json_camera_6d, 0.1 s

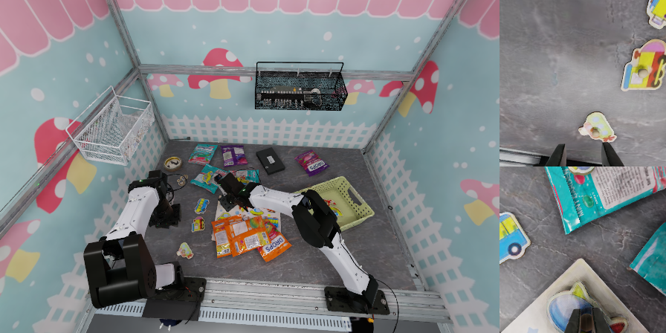R -103 147 920, -40 19 90, 73 -53 43, 11. L -291 219 766, -1 64 76, 98 -15 13, 28. Camera 833, 1 -64 -77
{"right": {"position": [-0.103, 0.147, 0.920], "rotation": [-0.560, -0.825, -0.070, 0.728, -0.531, 0.433], "gripper": 0.011}, "left": {"position": [-0.291, 0.219, 0.766], "rotation": [-0.200, -0.751, 0.630, 0.980, -0.148, 0.134], "gripper": 0.028}}

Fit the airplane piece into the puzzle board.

{"right": {"position": [-0.102, 0.153, 0.927], "rotation": [-0.560, -0.826, -0.057, 0.734, -0.527, 0.429], "gripper": 0.007}, "left": {"position": [-0.290, 0.219, 0.766], "rotation": [-0.200, -0.751, 0.630, 0.980, -0.149, 0.134], "gripper": 0.028}}
